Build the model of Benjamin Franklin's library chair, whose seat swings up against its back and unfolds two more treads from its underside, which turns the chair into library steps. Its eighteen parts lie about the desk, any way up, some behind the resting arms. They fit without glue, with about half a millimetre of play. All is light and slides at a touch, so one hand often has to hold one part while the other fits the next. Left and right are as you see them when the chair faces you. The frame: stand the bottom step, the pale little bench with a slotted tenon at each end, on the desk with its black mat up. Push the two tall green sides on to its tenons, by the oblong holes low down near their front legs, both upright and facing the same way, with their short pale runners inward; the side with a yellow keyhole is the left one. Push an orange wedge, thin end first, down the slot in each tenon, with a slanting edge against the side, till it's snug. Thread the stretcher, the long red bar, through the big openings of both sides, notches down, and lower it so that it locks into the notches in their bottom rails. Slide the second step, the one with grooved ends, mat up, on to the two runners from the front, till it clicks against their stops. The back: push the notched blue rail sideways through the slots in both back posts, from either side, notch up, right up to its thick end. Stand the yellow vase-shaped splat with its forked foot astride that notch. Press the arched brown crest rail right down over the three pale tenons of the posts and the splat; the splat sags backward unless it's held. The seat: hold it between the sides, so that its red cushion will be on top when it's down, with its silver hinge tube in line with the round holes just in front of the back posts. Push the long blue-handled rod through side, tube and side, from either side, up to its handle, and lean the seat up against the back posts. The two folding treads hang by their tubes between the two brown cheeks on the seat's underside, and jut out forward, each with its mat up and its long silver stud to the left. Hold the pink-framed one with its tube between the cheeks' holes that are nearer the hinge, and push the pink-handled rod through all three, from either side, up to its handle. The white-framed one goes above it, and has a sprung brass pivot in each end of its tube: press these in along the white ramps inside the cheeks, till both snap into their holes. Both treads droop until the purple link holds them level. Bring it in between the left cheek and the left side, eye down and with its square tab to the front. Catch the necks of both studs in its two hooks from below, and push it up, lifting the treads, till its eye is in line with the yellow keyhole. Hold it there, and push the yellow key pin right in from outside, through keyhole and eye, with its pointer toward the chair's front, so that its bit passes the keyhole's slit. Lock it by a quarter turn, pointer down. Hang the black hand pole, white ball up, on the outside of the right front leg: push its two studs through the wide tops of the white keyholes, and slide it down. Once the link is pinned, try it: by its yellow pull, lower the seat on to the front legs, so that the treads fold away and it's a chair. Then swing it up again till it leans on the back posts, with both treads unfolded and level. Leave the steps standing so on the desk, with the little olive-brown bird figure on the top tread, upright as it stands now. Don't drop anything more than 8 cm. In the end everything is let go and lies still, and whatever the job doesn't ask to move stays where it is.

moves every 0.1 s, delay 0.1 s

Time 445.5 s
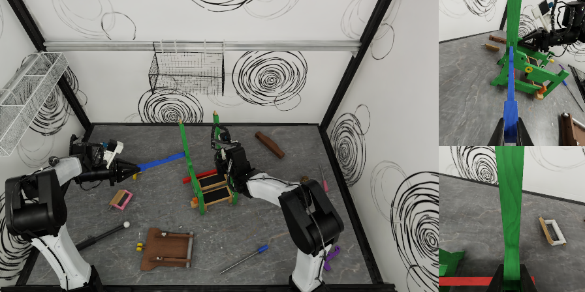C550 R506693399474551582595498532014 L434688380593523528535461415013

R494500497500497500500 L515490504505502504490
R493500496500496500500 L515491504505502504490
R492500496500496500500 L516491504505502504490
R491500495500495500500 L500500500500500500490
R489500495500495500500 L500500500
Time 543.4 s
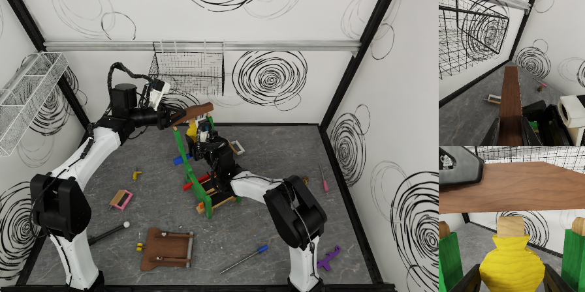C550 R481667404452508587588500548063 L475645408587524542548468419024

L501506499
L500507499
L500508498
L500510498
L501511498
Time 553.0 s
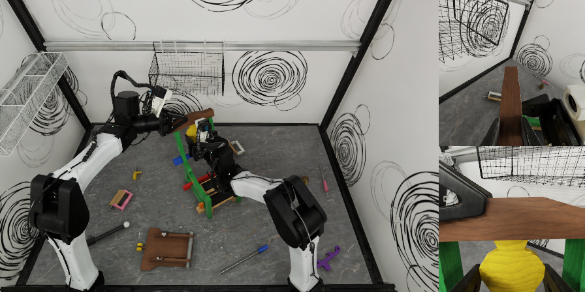C550 R481667404451508587587500549063 L476650406587525543549469419024

L502524497491502501490
L502523497491502501490
L502523497491502501490
L502523497491502501490
L502523497491502501490
L502524497491502501490
L502523497491502501490
R500500500500501500514 L501513498494501501490
R500500500500501500509 L500502500497500501490
R504499495500500500505 L499498501499500500490
R506498489 L499494501
R510498482 L499494501500500500526
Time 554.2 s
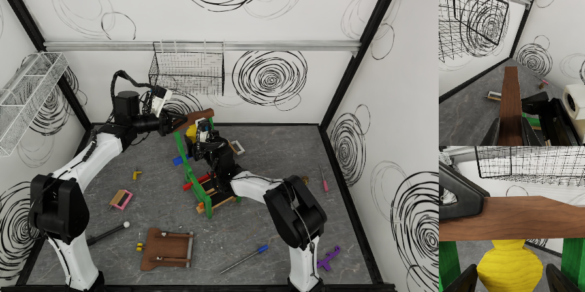C550 R481668404452509587588500548072 L476650406587525543549469419024

R513493477 L499495502500500500526
R512482478503500503500 L494493499501500500523
R509475481505500504500 L488486499504499499500
R505478483504499500500 L481482496506499499500
R502484483502497495500 L474477493507499499500
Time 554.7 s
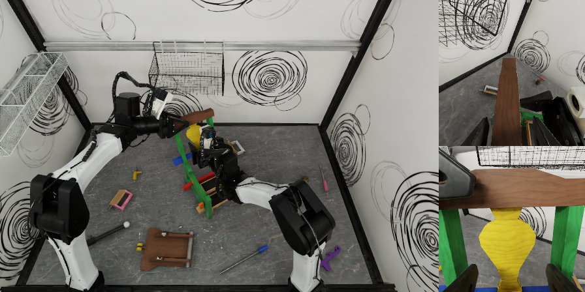C550 R485671398453513587588499548072 L476654404587529539548463420049

R502489480500496489500 L470470492509498499500
R502494477498495485500 L471462490511499499500
R503499471496494480460 L477462490512499499500
R505504467495492477460 L482467492511500499500
R510508458493489471478 L488473495510500499500
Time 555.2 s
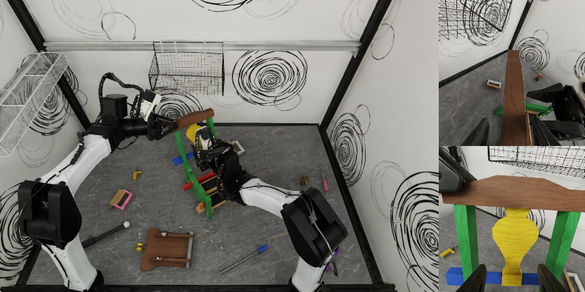C550 R486669392452521585585489551044 L467652401587529540549463421049

R515511450491487467500 L492476498509499499500
R522514439489483462500 L494477500509499499500
R527517430488481460500 L494475500509499499500
R533520426487478460500 L494473501510499499500
R537522424487476461500 L494473501510498499500
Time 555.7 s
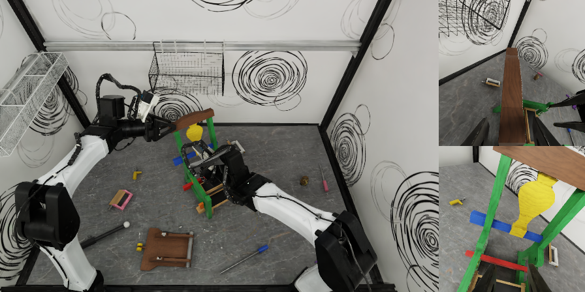C550 R494671374455549575567464564033 L466653400588529539548462421049

R540533424485474461500 L493473502510498499500
R541542424484472461500 L493473502510498499500
R540555427482469461500 L494473502510498499500
R541565428480468461500 L494473502510498499500
R544568428478467462500 L494473502510498499500
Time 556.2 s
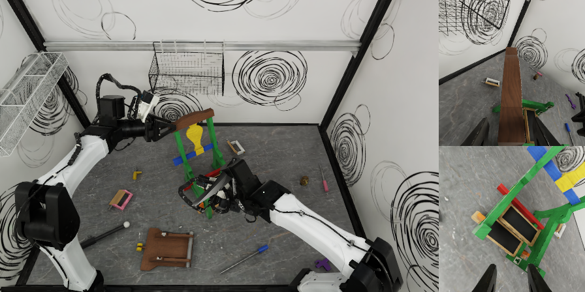C550 R508682350467578553526454585033 L466653399588529538547462421049

R545563428477466465500 L493473502510498499500
R545551432477466470500 L494473502510498499500
R544543435477467473500 L494474502510498499500
R541533440478470478500 L495477503509498499500
R539528443479473481500 L496478503509498499500
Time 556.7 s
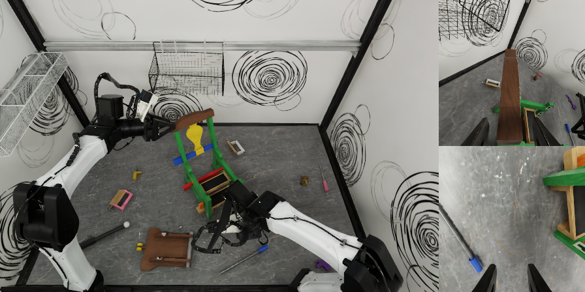C550 R524702329490597523477475594033 L466651399588529539548462421049

R532527454482479486500 L496479503509498499500
R525527462485484490500 L496479503509498499500
R516524473489489494500 L496479503509498499500
R509521480492493497500 L495480503508498499500
R503514486494495499500 L495480503508498499500
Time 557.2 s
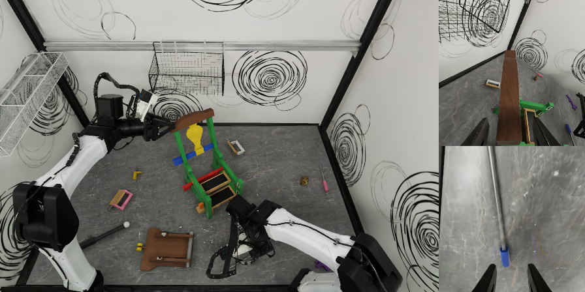C550 R533711318503600508457494590033 L466651399588528539548463420049

R501508488495496500500 L496481503508498499500
R501504489495497501500 L496480503508498499500
R503504488495497500500 L496480503508498499500
R504504487494498500500 L496481503508498500500
R504504487494498500500 L495481503508498500500
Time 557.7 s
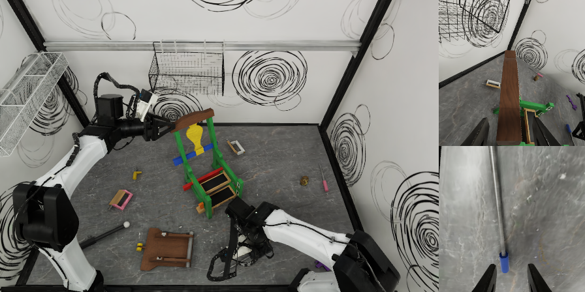C550 R533713318503600508455494589033 L466651399588528539548463420049

R504504487494498500500 L495480503508498499500
R504504487494498499500 L496480503508498499500
R505504487494498499500 L495481503508498499500
R505504487494498499500 L496480503508498499500
R505503487494498500500 L496480503508498499500
R505503487494498500500 L495480503508498499500
R505503487494499500500 L495481503508498499500
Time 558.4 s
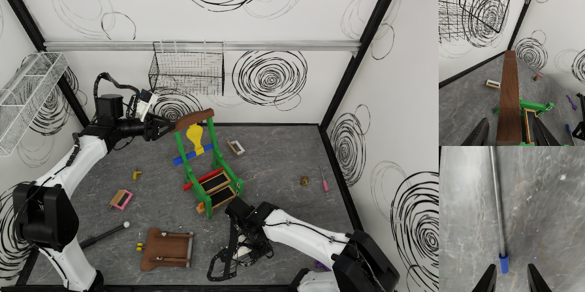C550 R533713318503600508454494589032 L466651399588528539548463420049

R504503486494499500500 L496480503508498499500
R504503486494499500500 L496481503508498499500
R504503486495499499500 L495480503508498499500
R505503487495499499500 L496481503508498499500
R505503487495499499500 L496481503508498499500
R505503487495499499500 L496480503508498499500
R505503487495499499500 L495480503508498500500
R505503487495499499500 L496480503508498500500
R505503487495499499500 L496480503508498499500
R505502488495499500500 L496480503507498499500
R504501491496500500500 L495480503508498499500
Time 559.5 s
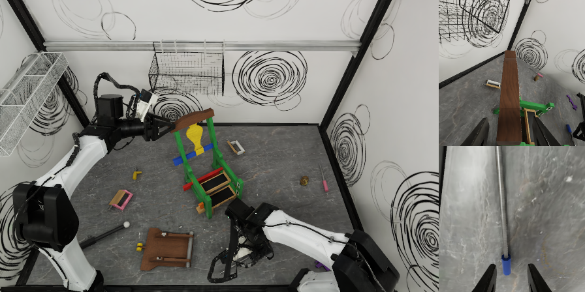C550 R533714317503600506454496588032 L466651399588528539548463420049

R502499494 L495480503508498499500
R501499497 L496480503508498499500
R502499497 L496480503508498499500
R502499497 L496480503508498499500
R502502497 L495480503508498499500
R502505498 L495480503508498499500
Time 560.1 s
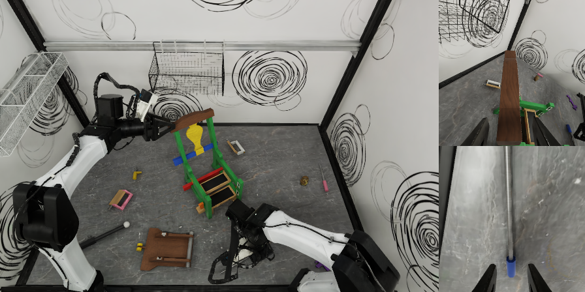C550 R534714316503600504454497589032 L466651399588528539548464420049

R502509498 L496482502507498500500
R500512500500500502500 L497485502505499500500
R499514501 L497487503505499500500
R498514502 L497487503505499500500
R497511502 L497487503505499500500
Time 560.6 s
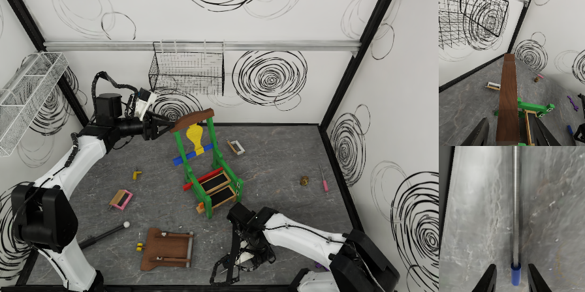C550 R535718314503600504454498589032 L465649399588527540548465419049

R497510503 L497487503505499500500
R498509502 L497487503505499500500
R498509502 L497487503505499500500
R499508501 L498489502504499500500
R498508501 L499491501503499500500
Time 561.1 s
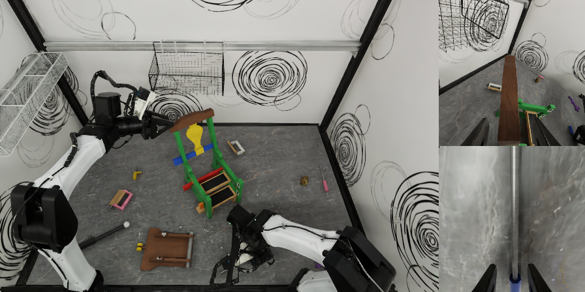C550 R534721315503600504454498589032 L465648400587526541548467419049

R499505501 L500494501
R499504501 L500496501
R499502501 L500496501
R499502500 L500497501
L500497501
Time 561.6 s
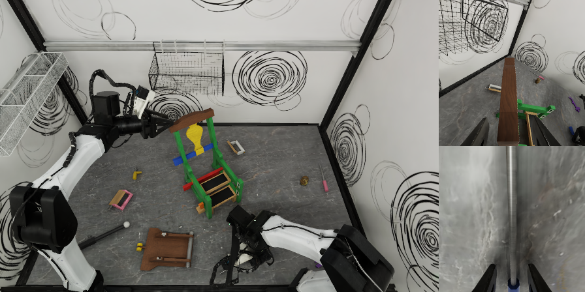C550 R534723315502600505454497588032 L465647400587526541548467419049

L500497501
L500497501
R500502500 L500497501
L500497501
L500498501
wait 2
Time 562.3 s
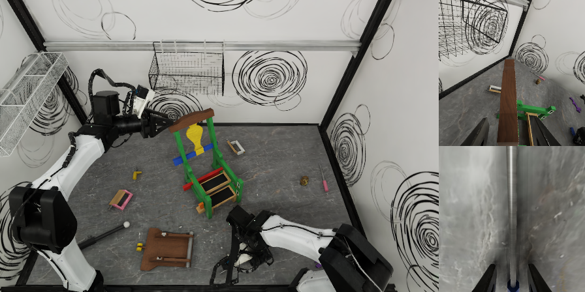C550 R534723315502600504453497588032 L464646400587525542548468418049

hold
hold
hold
R501500500500500500468
R501500500500500500468
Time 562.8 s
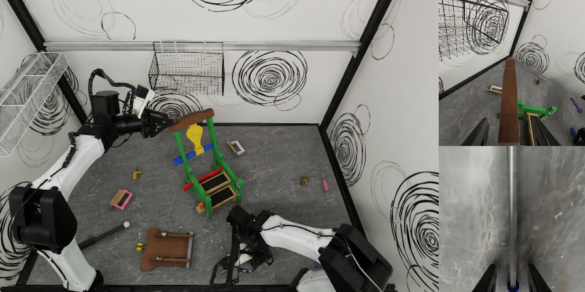C550 R534723315502600504453497588023 L464646400587525543549469419049

R500500500500500500487
hold
hold
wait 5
R500488500 L494501496501501502490
R500477500 L488501493502502503490
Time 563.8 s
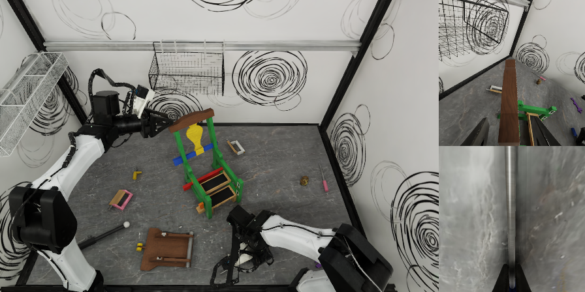C550 R534723315502600504453498588005 L464646400587525543549469419047

R491461510506507502496 L482501489502503505494
R481450522512514506496 L479501485503504506500
R470440532519524510496 L478501481503505506500
R466436537522532513496 L478502477503506506500
R465430536523537517496 L474501469503508507500
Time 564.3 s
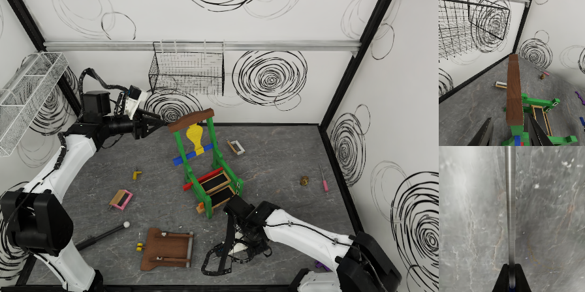C550 R527709321495599514465485592005 L457645398585529543550475417039

R466426536523540521496 L469501462504509507500
R469421532522542526496 L464503450505511508500
R471417529521542530496 L462506441506512508500
R476414524518541533496 L467523433506513508500
R479411521517540536496 L472539428505514507500
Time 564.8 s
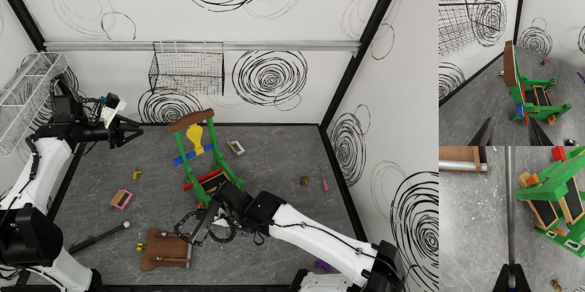C550 R513683331482589542512460591005 L442643385584534542548491413039

R482410518514539539495 L482555427502514506500
R484411515513538542495 L487557430502513504500
R477422520511537545495 L497551437503512502500
R468433525510536547495 L503543443504511500500
R451452536509535549495 L512528462503509498500
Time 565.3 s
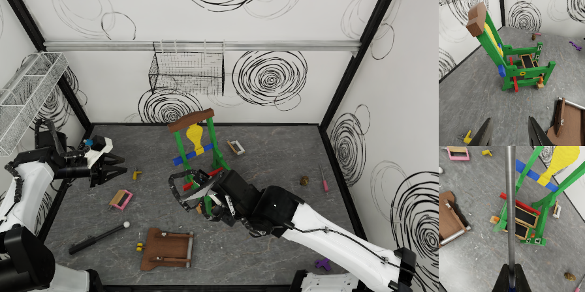C550 R504657336470572562562465570006 L433661361583542536539502408039

R435464544508533552495 L517518480501507496500
R428475547508532555495 L517510492499504495500
R427477546508530558495 L516508496498503495500
R434479540508529560495 L510506496496501494500
R438478536507527562495 L507505496495500494500
